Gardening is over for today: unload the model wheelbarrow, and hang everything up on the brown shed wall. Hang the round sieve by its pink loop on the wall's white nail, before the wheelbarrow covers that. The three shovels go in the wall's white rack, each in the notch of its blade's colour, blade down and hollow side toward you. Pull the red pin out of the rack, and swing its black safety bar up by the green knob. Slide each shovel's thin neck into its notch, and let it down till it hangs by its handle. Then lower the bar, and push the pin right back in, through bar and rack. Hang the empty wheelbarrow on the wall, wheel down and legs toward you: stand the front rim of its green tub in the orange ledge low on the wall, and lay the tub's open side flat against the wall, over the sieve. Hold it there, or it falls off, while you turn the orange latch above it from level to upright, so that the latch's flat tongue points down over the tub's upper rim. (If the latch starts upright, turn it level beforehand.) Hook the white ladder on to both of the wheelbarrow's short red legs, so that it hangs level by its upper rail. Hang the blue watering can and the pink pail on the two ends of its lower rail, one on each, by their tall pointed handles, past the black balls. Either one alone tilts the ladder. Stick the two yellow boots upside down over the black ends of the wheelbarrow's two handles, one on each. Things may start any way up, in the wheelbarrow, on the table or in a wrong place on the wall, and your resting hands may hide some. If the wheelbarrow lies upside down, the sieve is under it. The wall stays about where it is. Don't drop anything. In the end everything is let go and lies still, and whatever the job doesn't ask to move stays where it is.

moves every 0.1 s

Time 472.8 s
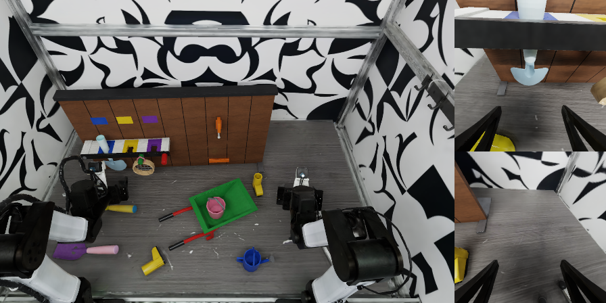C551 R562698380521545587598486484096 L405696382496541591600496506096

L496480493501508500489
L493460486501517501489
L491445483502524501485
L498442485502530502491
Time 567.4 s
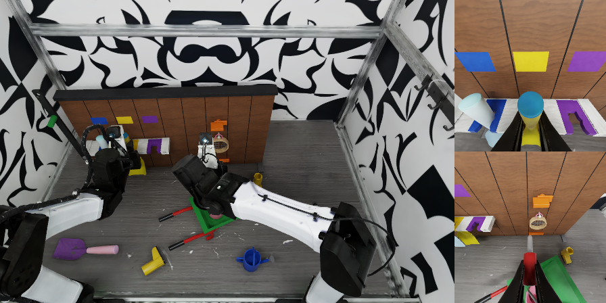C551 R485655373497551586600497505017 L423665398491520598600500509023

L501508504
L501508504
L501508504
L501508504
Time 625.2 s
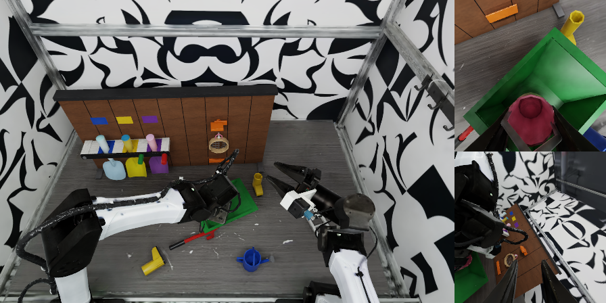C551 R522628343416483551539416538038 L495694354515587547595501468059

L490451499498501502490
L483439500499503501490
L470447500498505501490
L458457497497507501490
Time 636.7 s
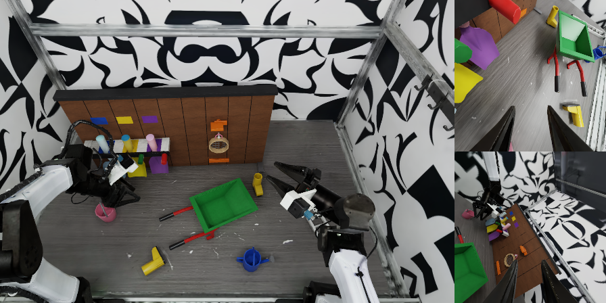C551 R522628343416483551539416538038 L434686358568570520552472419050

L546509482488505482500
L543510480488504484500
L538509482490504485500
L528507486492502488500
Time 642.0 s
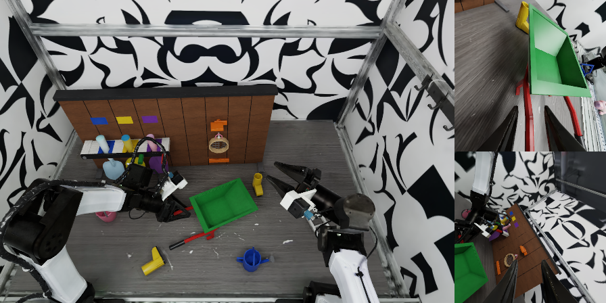C551 R522628343416483551540416538038 L471701352583556504537451421031

L500500499500501500460
L500500499500501500480
L500498500500501499489
L500498500500501499489
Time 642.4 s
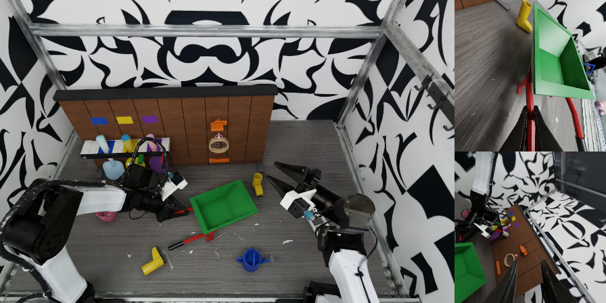C551 R522628343416483551540416538038 L471701352582557504538451421012

L500498500500501499489
L501498499
L501498499
L501498499
hold
L501498499
L501498500
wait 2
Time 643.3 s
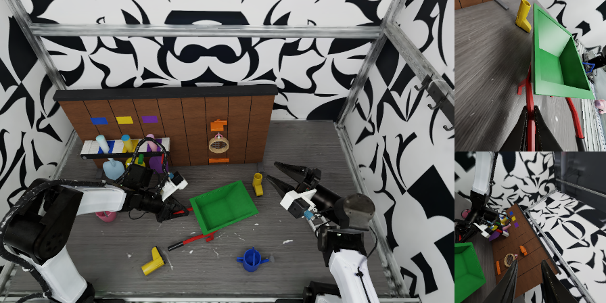C551 R522628343416483551540416538038 L471701352582557503537451421012

L501498500
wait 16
R495510496496498499500 L500484501
R490520491492495498500 L500469501
R490522491491495498500 L501465501
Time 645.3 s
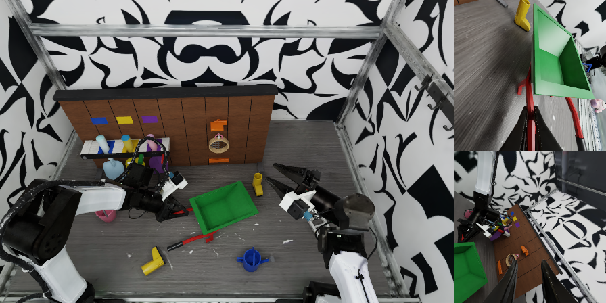C551 R522629342415485550539417540038 L471699351582557502537449422012

R487532489487492498500 L506454504498496501490
R484539487484491497500 L509452504493493502490
R487534489487492497500 L513454504486489505490
R492524493491495498500 L514458503482485508490
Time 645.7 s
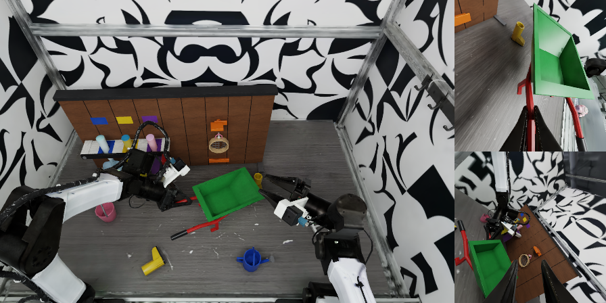C551 R518636339412491546534421550038 L476684354582557501540444427012

R497515497495497499500 L512464502480482510490
R497510497497497499500 L510468501479479511490
R497509497497497499500 L508469501480477511490
R497508497498498499500 L508468502481476511490
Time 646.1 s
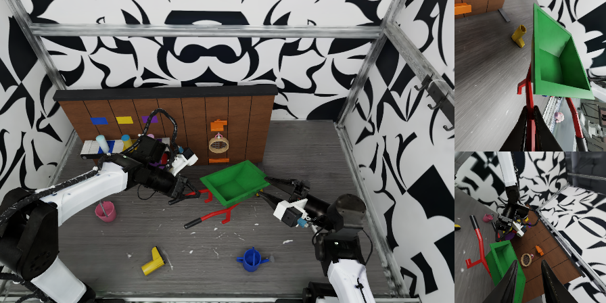C551 R518638338411493546533421552038 L482675354578563499553433449012

R498507498 L507466502483476511490
R498504498 L507465502484475510490
L506468501485474510490
L505471499485473510490
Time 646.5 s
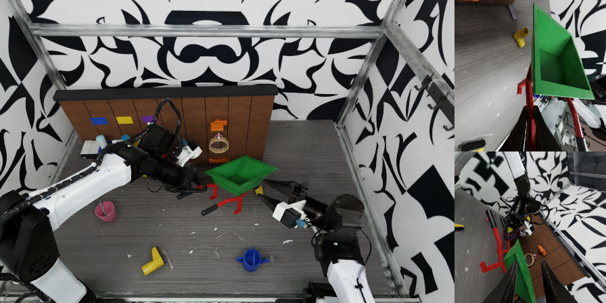C551 R517639338411494545532422554038 L488665353573568501566430473012

L504474499485473510490
L503475500487473509490
L499482503492478508490
L498487504493479508490
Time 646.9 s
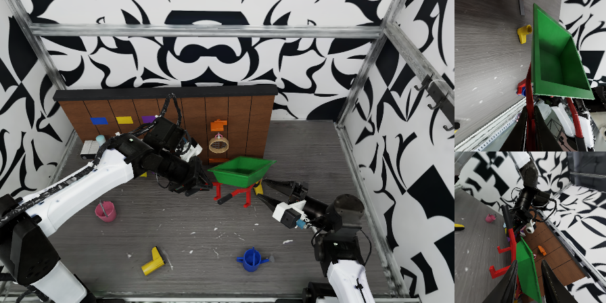C551 R517639338411494545532422554038 L491658350569572502572431498012

L497490504494480508490
L498489504496481507490
L498491507499485506490
L497493508500485505490
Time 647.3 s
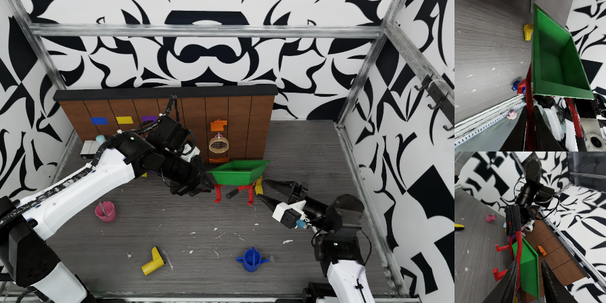C551 R517639338411494545532422554038 L492655348566575503574434514012

L497493508501485505490
L498492508501485505490
L499489507502485505490
L498487508503486504490
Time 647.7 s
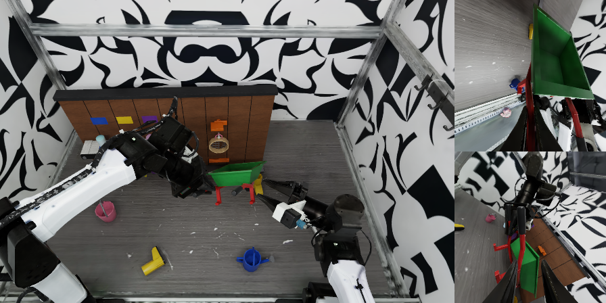C551 R517639338411494545532422554038 L493654347564577504574438526012

L497490511504489504490
L495493512506491504490
L494494513507493504490
L495496513508494504490
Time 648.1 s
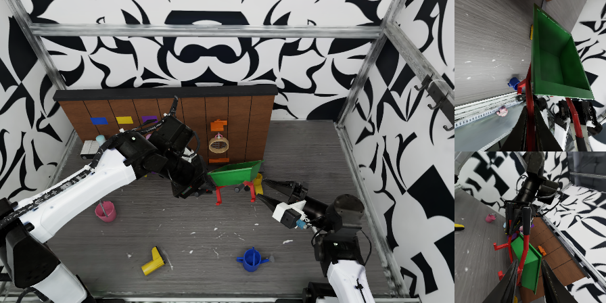C551 R517639338411494545532422554038 L493654346563578505573439531012

L495495513508495504490
L496495513509496503490
L496495512508496503490
L496497510507497502490
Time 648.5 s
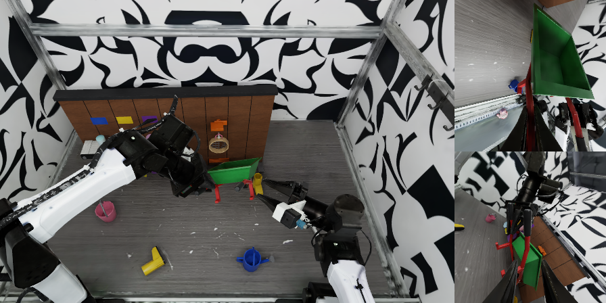C551 R517639338411494545532422554038 L492653348561579509574440531012

L497497508505498501490
L499496506504499500490
L500495504503500499490
L501495503
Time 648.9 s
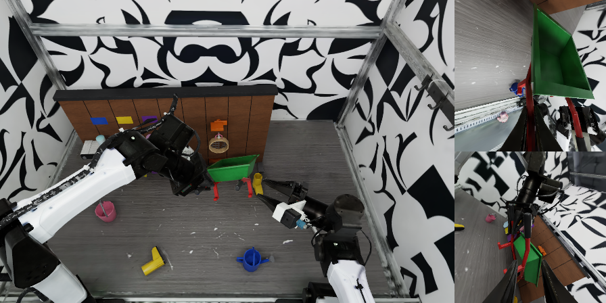C551 R517639338411494545532422554038 L492653349559580512574440530012

L501496501
L500497500
hold
hold
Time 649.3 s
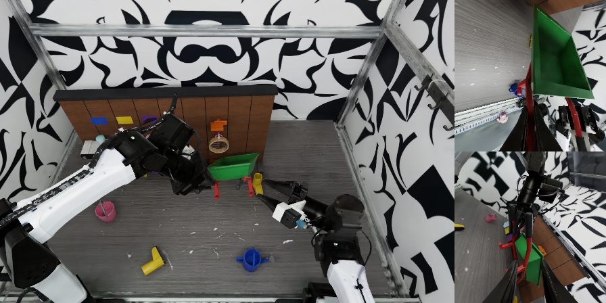C551 R517639338411494545532422554038 L492653350560579513574440529012

hold
hold
hold
hold
hold
